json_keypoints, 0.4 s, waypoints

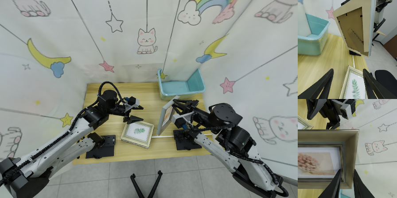R 161 -152 305, 63 69 -35, 57 -11 81, 26. L 136 14 221, -17 -94 -30, -94 6 34, 67. Camera 46 -1 722, 33 -6 -94, -7 -100 4
{"right": {"points": [84.9, -234.9, 347.1, 147.7, -149.8, 285.7, 174.1, -154.7, 323.5]}, "left": {"points": [156.8, 126.7, 257.2, 95.2, 16.9, 235.7, 177.4, 11.4, 206.2]}}

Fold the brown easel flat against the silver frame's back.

{"right": {"points": [76.5, -250.4, 326.5, 140.4, -183.2, 249.7, 156.1, -188.3, 261.0]}, "left": {"points": [144.4, 145.1, 270.4, 92.3, 33.3, 236.9, 166.7, 46.5, 192.1]}}
